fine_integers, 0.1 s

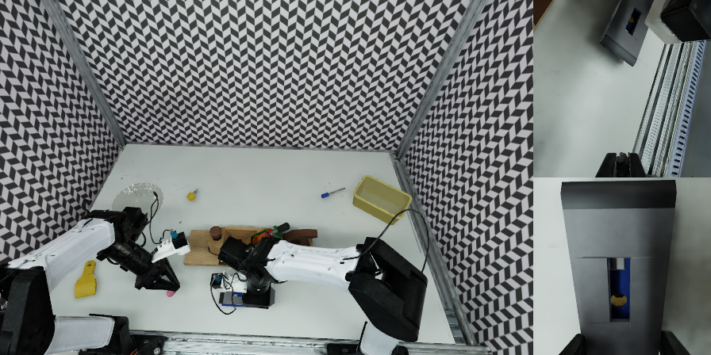R 138 -17 38, 1 11 -99, 100 -2 1, 52. L 135 187 94, -23 -66 -72, -76 -34 56, 10. Camera -110 -51 817, 65 2 -76, 4 -100 1
13774,-1734,3804,-21974,-21446,-1271,5176,13517,18699,9374,20919,-11274,1445,988

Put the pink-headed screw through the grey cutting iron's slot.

13717,-1668,3412,-21993,-21319,-1119,1115,13529,18713,9368,20915,-11282,1448,0
